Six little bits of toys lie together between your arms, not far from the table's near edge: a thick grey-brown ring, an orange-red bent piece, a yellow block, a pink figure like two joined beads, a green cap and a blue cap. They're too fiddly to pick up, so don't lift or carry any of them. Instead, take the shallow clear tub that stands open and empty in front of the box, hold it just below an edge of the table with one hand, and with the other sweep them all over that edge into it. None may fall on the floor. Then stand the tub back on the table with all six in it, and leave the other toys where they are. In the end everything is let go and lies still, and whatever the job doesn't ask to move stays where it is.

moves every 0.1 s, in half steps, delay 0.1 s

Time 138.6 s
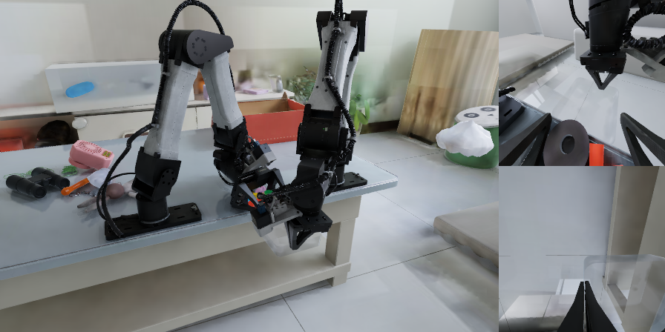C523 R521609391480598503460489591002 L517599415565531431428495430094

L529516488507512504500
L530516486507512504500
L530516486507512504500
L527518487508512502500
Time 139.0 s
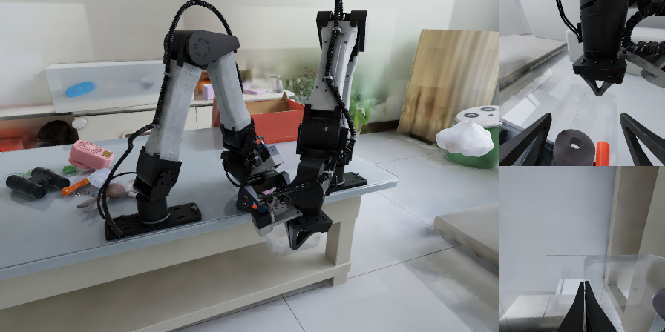C523 R521609391480598503460489591002 L519599411560531426424495436094

L527518487508512502500
L525518486508512502500
L524516483509512500500
L525516482509512500500
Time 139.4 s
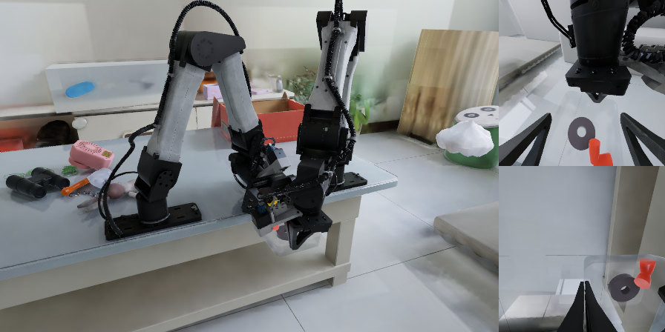C523 R521609391480598503460489591002 L522599406554531421418495443094

L524514483509512500500
L526514484509512500500
L523512490509510500500
L521510495509508500500
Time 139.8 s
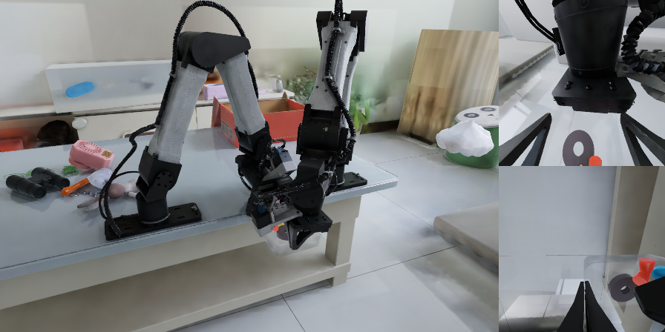C523 R521609391480598503460489591002 L524599400547531417414495449094

L518500509509502500500
L513490518509498500500
L504476540508490502500
L498462560509482500500
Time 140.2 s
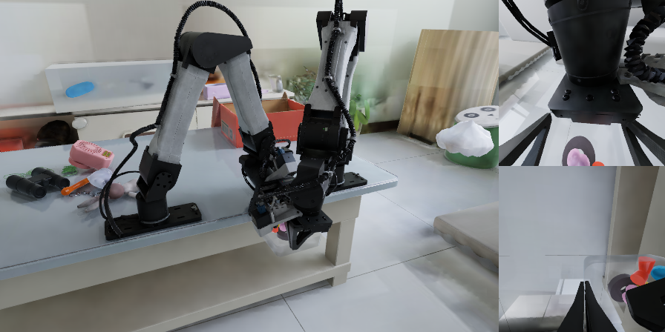C523 R521609391480598503460489591002 L525598399545531416413494451094

L499462567511482497500
L499470558512486495500
L499484540512492495500
L499490533512496495500
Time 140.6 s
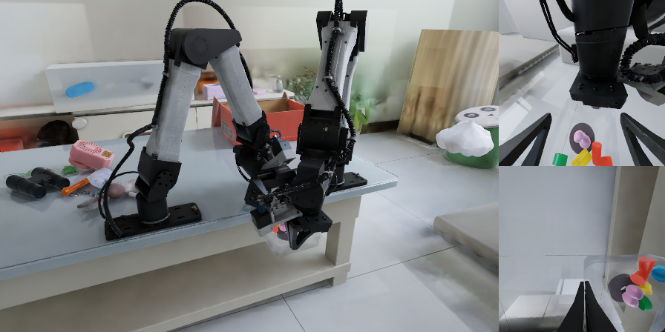C523 R521609391480598503460489591002 L523594406552531420418492443094

L500488534513496493500
L502488535513496493500
L504488536514494494500
L504488531514496494500
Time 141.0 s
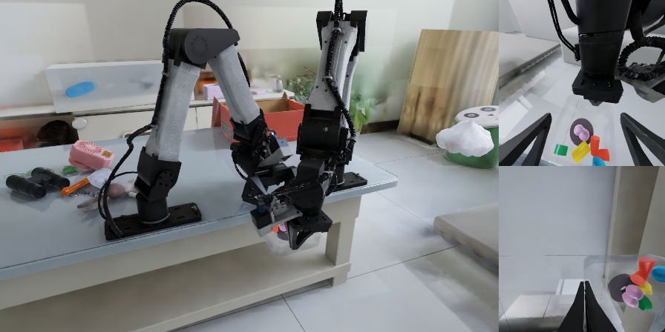C523 R521609391480598503460489591002 L522593408553531421419491442094

L507490526514498494500
L507492522513500493500
L509494523514500494500
L509494523515500492500
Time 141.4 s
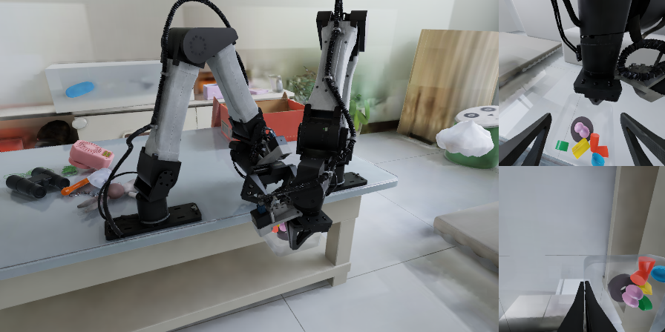C523 R521609391480598503460489591002 L522592409554531422420490441094

L509496523514500494500
L507496517513500493500
L505496512507500495500
L502498505
